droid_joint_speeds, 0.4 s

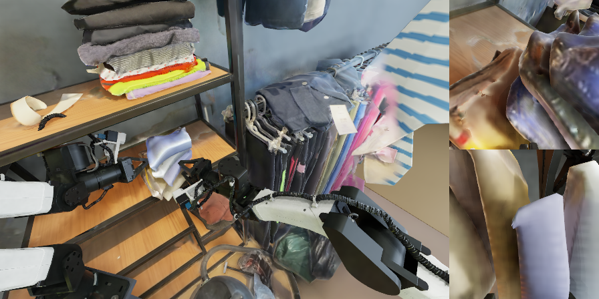R joints 61 174 138 40 -13 -87, 330 277 65, 27 96 5, 3 -6 100, 45. L joints 17 70 13 28 35 -5, 315 395 100, 85 -35 -39, -21 -91 35, 2. Camera -4 25 477, 71 23 -67, 21 -97 -11

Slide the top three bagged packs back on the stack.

[0.00, 0.00, 0.00, -0.01, 0.00, 0.00, 0.52, 0.00, 0.01, 0.00, 0.00, 0.00, 0.00, 0.99]
